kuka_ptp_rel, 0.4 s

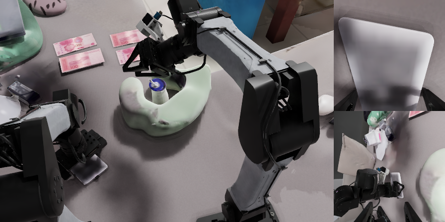R joints 7 95 83 -50 -51 12, 364 -4 232, 20 81 -55, 25 -59 -77, 47. L joints -1 93 49 -45 0 -36, 256 176 14, 1 0 -100, 57 -82 0, 95. Camera -111 27 721, 56 -14 -82, -24 -97 0

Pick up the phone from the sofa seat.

R: GRIP(46.5)
L: PTP_REL {A1 -0.15, A2 -2.20, A3 0.99, A4 -1.97, A5 -0.27, A6 -0.19}
L: GRIP(90.3)
